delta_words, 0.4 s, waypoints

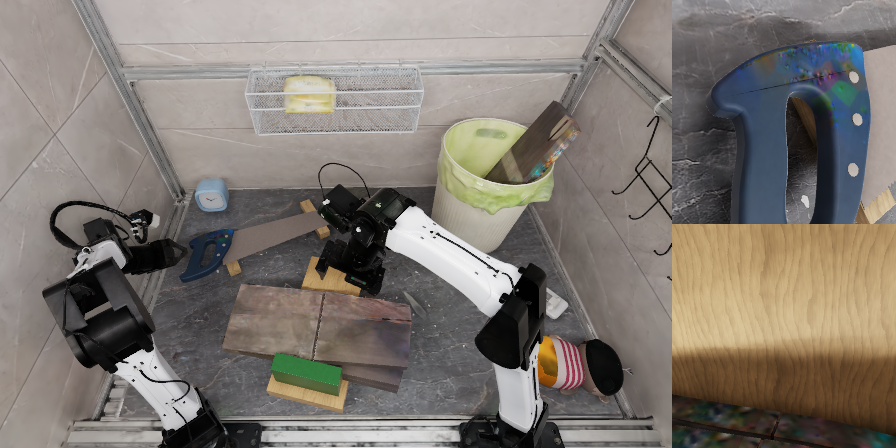R 3 664 395, -27 96 2, 91 27 -32, 84. L -428 763 544, 34 71 62, 91 -42 -2, 44. Camera 876, -1 77 64, 100 2 0

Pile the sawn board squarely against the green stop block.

R right 5 down 10 near 41 tipnear 8 cw 1 tipright 3 open 1 L right 0 close 1
